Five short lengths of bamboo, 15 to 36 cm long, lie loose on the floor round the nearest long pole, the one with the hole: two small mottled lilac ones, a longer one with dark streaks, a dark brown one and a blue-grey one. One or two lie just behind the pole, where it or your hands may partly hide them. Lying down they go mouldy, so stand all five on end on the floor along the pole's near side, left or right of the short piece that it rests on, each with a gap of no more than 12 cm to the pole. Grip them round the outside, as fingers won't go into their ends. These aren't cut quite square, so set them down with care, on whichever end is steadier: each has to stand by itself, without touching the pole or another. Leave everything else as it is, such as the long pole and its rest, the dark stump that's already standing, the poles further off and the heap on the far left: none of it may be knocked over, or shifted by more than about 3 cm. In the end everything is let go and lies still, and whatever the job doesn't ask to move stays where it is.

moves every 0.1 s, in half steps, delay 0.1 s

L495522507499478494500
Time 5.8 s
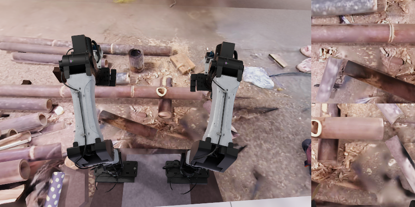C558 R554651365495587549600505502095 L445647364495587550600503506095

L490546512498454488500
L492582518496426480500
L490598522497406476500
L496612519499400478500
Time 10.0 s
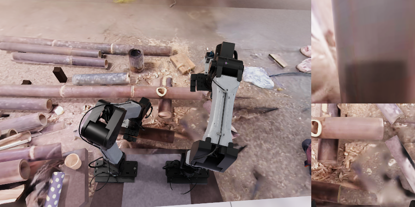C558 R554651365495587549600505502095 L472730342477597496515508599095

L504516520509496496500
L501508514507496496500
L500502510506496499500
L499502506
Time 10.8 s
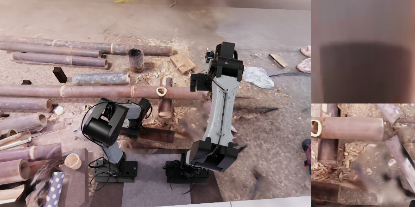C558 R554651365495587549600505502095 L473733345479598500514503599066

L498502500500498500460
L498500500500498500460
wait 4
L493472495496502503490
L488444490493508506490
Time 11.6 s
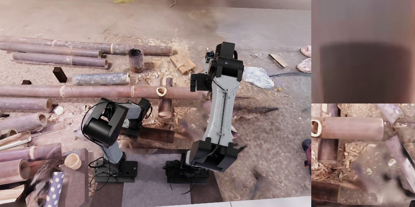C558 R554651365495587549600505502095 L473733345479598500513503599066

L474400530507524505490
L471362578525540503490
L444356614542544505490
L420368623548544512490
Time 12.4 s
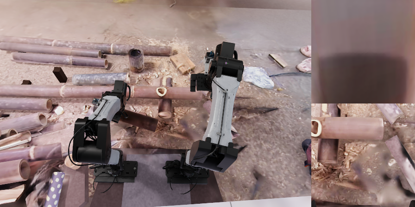C558 R554651365495587549600505502095 L450710361472594522526485596066

L386334620565536548490
L386318618566534553490
L388300609568534559490
L391284605569534563490
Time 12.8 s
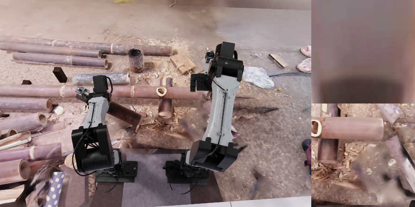C558 R554651365495587549600505502095 L430698370460582541537474589066

L395264596572534571490
L398246589574534578490
L404226577576534590490
L406206567578534600490
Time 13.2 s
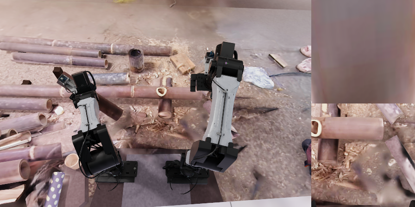C558 R554651365495587549600505502095 L407680379446559559553469579066

L411206552576532609490
L418212538573530615490
L438260527565530613490
L461300520556532611490
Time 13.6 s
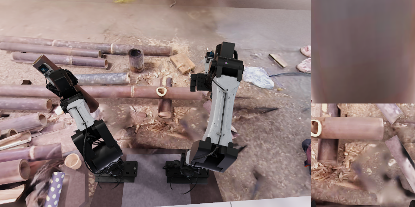C558 R554651365495587549600505502095 L388661382436529571566474570066

L490364512545534599490
L509420504535534589490
L524462499525532572490
L532474497523528561490
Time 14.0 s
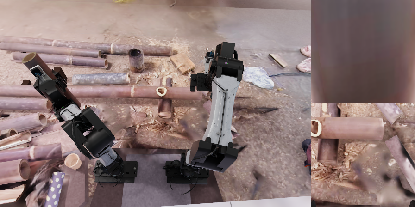C558 R554651365495587549600505502095 L375661383439503579578489561066

L537464500521524551490
L536456507522520544490
L533424511524518544490
L529402512526514544490
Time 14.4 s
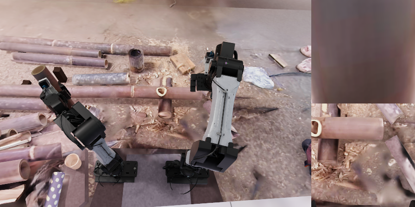C558 R554651365495587549600505502095 L375676381444505582582492557066

L525386511526512544490
L525384511526512544490
L525390511525510542490
L522394510523510540490
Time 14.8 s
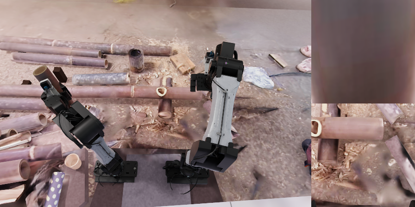C558 R554651365495587549600505502095 L376676381445503583583493555066

L520400508522508536490
L518410506521506532490
L513418503520504526490
L508428500517502523490
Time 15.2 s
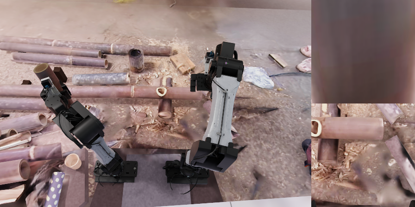C558 R554651365495587549600505502095 L377671382448495585585498552066

L506442501514502518490
L504462499510500510490
L502486500
hold
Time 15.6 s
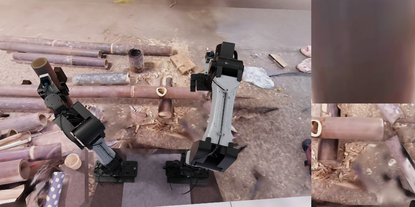C558 R554651365495587549600505502095 L377662382450484585586503551066

L498510500
L498510498
L498510500
L498510500
L498510500
L498510500
L498510498
L498510498
L498510498
L498528500
L499546504496500499490
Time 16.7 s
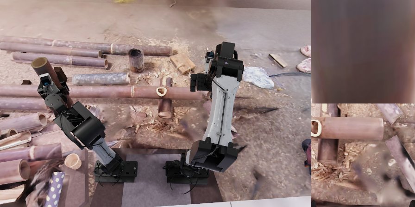C558 R554651365495587549600505502095 L378661383450484585586503551066

L499560506
L499572506
L501564506496500501490
L503550504
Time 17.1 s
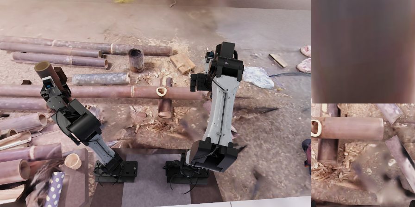C558 R554651365495587549600505502095 L377670384450487585586501551066

L505536503499500506490
L505532503500500508490
L504530501498500509490
L504530499499498506490
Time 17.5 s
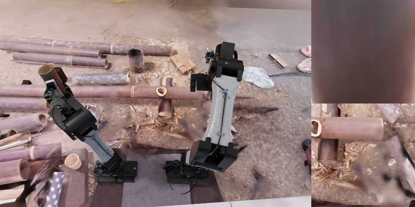C558 R554651365495587549600505502095 L377675385450488586586501551066

L504526499499498506490
L504522497
L504518497
L503514495
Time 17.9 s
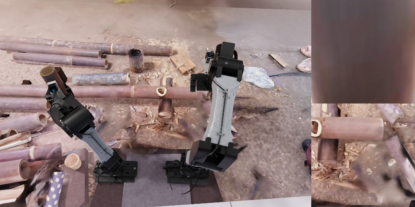C558 R554651365495587549600505502095 L377678385450488585586502551066

L503512495
L504516497
L504516497
L504516497
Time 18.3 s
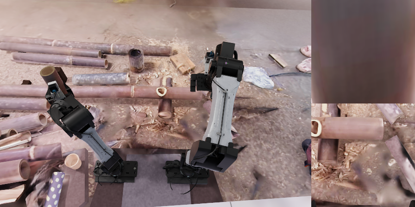C558 R554651365495587549600505502095 L377678385450486585586503551066

L502508498
L502500500
hold
hold
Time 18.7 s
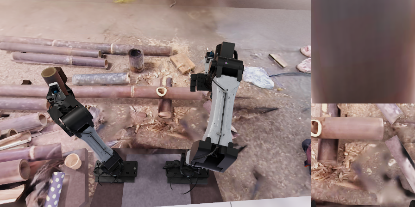C558 R554651365495587549600505502095 L378679385450487585586504551066

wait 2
R518518508502486498500 L500506500
R534538517503470495500 L500508500
R564568523505454493500 L500508500500502498529
R580586530509440492500 L500506500500502498529
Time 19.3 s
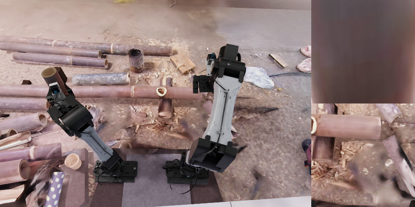C558 R557653365495588548600504504095 L378680385450486585586505551066

R592602528507440494500 L500506500498502498526
R595608525507444494500 L498522502494502493500
R594610517509448496500 L506524489489502488500
R594612509511450496500 L515520474487504486500
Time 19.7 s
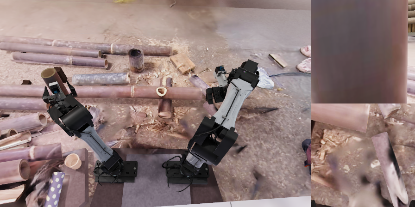C558 R573670366488589543597503522095 L378676384450481585585506552094

R592614501514452497500 L528518459484506481500
R589618498514454497500 L537510451484508481500
R581618489515458501491 L544492436489508486500
R574618484515464501491 L550482426492508489500
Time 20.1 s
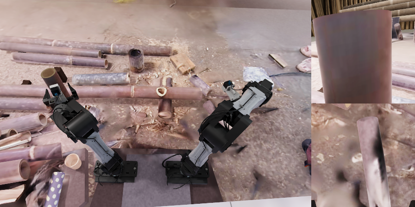C558 R592692364480589540592502540093 L383673378451484586586506550094

R557606480513470505495 L548492416494506489500
R543594479511476506500 L545504415494502489500
R521570483510482508500 L535526431493500485500
R507556486508488511500 L526536448492498483500
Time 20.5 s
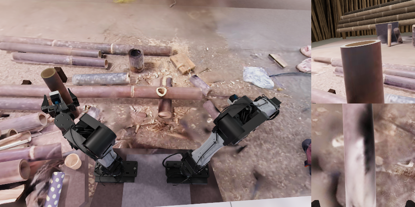C558 R604709359476588540587501549086 L390666363451481585586509551094

R492534493506490511500 L513534473492502483500
R485520499506492511500 L503534487492502483500
R480510502504494511500 L500534498492502483500
R480508502504496511500 L500534500494502483500
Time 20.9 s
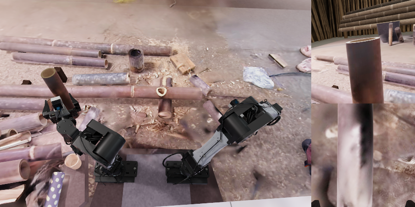C558 R607713358475588540585500553086 L392666358450481585585509552094

R480508500505498513500 L500532500495502485500
R480508500503498514500 L500530500495502485500
R480508500502500512500 L500528500495502487500
R483506497500500510500 L498522498496500489500
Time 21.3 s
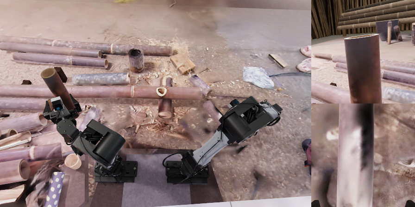C558 R606714358473587542584501554086 L393668358451484585586507551094

R487502497499500506500 L498514498496500493500
R491500498 L498506500
R495500497
L502494500
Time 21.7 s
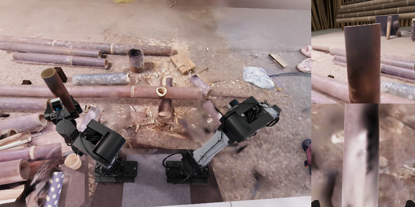C558 R604714358470586542584503554086 L392671358450488586586504551094

L502492500
L500494500
hold
hold
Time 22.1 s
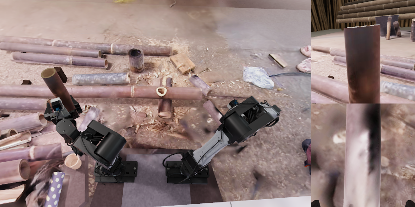C558 R604714358469585542584504554086 L393671358450488586586504551094

hold
R499512504
R498526509
R495548515
R499564523502502498500
R498572529
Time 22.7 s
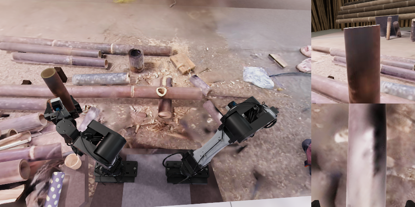C558 R602719358468585541584506554086 L393671358450488586586504551094

R501570535503504495500
R507558533505504493500
R511548530507504492500
R512532526507502492500
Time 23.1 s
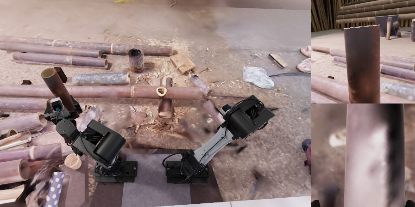C558 R599729359466585540584508553086 L393671358450488586586504551094

R511524522505502493500
R508512521505502493500
R508506517503502495500
R507504513
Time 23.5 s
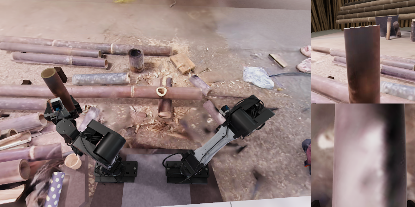C558 R600733361468585541585506553086 L393671358450488586586504551094

R507502513
R506502511502500498460
R504502511502500498460
R504502511502500498460
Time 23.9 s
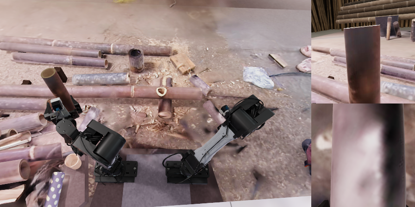C558 R600734362469585542585505552061 L393671358450488586586504551094

R504500509502500498460
R504500507502500498460
R504502507502500498460
R504500507
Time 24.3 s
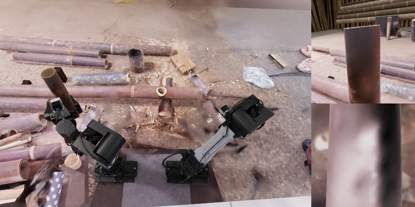C558 R600734362469585542585505552055 L393671358450488586586504551094

R501500506
R501500504
hold
hold
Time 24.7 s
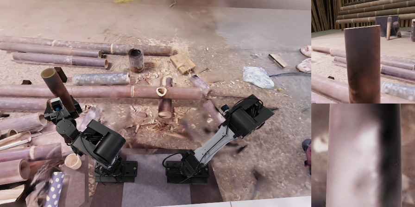C558 R600734362469585542585505552055 L392670358450487586586504551094

hold
R494476491495498503490
R486452481489498506490
R492408455472492494490
R501368428457490480490
R508342423451482461490
R504338423448474450490
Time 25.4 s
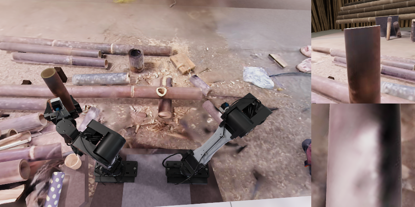C558 R600724359473591530584507554055 L392670358450487586586504551094

R479366431444466448490
R462388436440464449490
R452400455444460446490
R453400471449458443490
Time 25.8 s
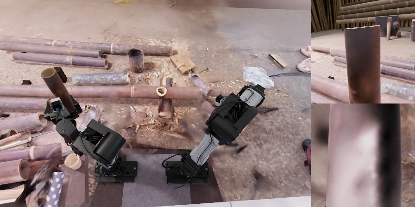C558 R598707356493599510575498566055 L392670358450487586586504551094

R457396491460458435490
R462392504469458429490
R464398514474460426490
R467402519478462423490
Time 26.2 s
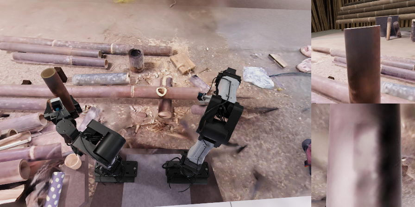C558 R584695362523597493547495588055 L392670358450487586586504551094

R472416520481464420490
R475428519481464418490
R477446517481466420490
R477466517478466423490
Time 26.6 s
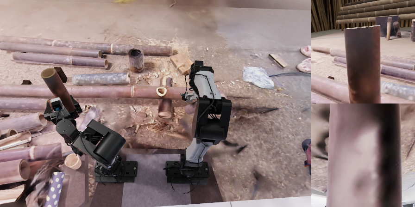C558 R571687371554584498519491598055 L392670358450487586586504551094

R480482512481470430490
R482488510485472438490
R496494499487478448490
R505498493489484457490
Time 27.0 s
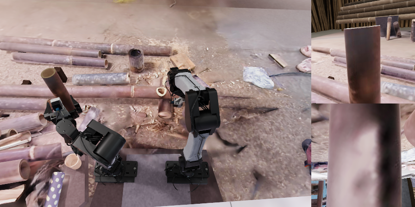C558 R561691375573568503497498600055 L392670358450487586586504551094

R518488488491492467490
R527474490496496472490
R529464494499498478490
R531462491499498478490
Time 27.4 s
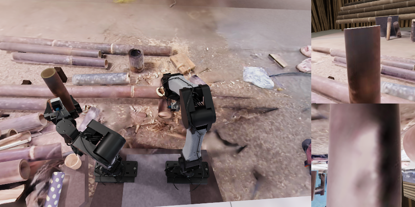C558 R559694375578563505492502600055 L392670358450487586586504551094

R529464490498498480490
R530464488498498480490
R527464490498500482490
R521468492499500484490
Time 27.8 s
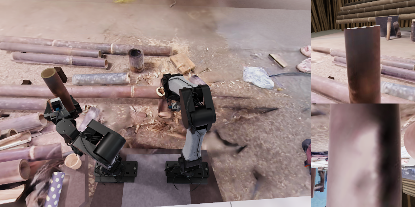C558 R560694375580560505491503600055 L392670358450487586586504551094

R515472495499500488490
R512480498501500494490
R506488499
R502496502
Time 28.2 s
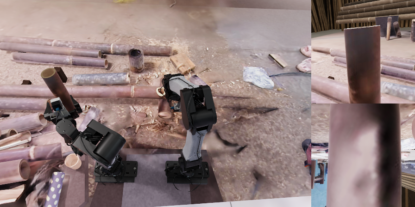C558 R563690374583555505491504600055 L392670358450487586586504551094

hold
R498504502
R498504502
R498504502
R498502502
R498502502
R498502502
R498502502
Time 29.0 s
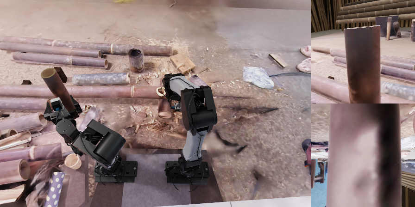C558 R563689374583555505491504600055 L392670358450487586586504551094

R498502502
R498516502
R498528502
R500538502
R502546498
R501548496
R501544496496500503490
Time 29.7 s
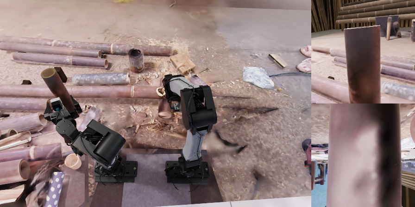C558 R563692375583555506491502600055 L392670358450487586586504551094

R499536496 L501536506481506496500
R499532496 L501574512461510492500
R499528496 L509612512440520488500
R499526494 L522636510427528485500
